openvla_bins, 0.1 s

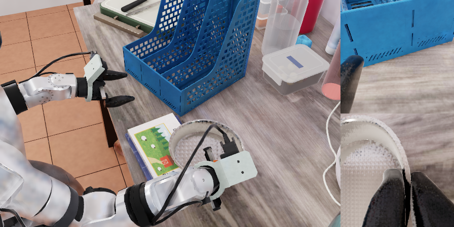R 117 127 753, 52 4 85, 34 90 -25, 7. L -115 -70 945, 91 -5 41, 31 72 -62, 78. Camera 706, 0 -69 -72

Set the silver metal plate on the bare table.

133 134 124 127 134 135 0 128 128 128 128 128 128 255
